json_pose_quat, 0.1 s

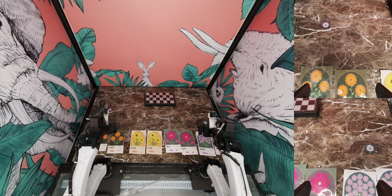R 230 -323 175, 74 1 -67, -1 -100 -2, 89. L 238 304 177, 70 0 -71, 0 -100 0, 89. Camera -124 61 883, 64 0 -77, 0 -100 1
{"right": {"position": [0.230, -0.323, 0.175], "rotation": [0.009, -0.914, 0.008, -0.405], "gripper": 0.089}, "left": {"position": [0.238, 0.304, 0.177], "rotation": [0.001, 0.925, 0.000, 0.380], "gripper": 0.089}}

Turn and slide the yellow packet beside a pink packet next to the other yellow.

{"right": {"rotation": [0.010, -0.914, 0.008, -0.406]}, "left": {"position": [0.239, 0.306, 0.178], "rotation": [-0.001, 0.922, -0.002, 0.386]}}
